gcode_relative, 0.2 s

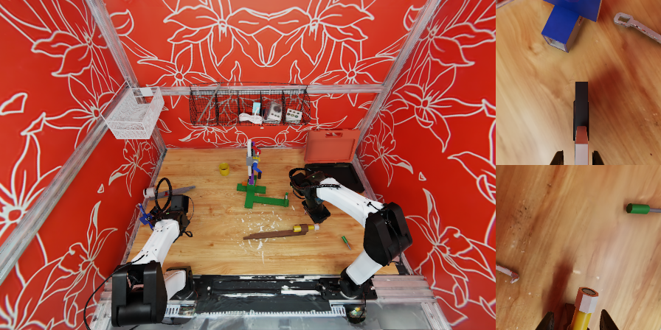R 239 -222 100, -3 -33 -95, -92 -36 15, 34. L 206 387 54, 21 43 -88, 87 -48 -3, 22. Camera -138 59 881, 65 1 -76, 0 -100 -1

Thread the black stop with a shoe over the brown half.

T1 G91 G1 X0.0 Y0.0 Z0.0 A0.0 B0.0 C0.0 S33.3
T2 G91 G1 X0.3 Y-0.2 Z0.4 A0.0 B0.0 C0.0 S21.8
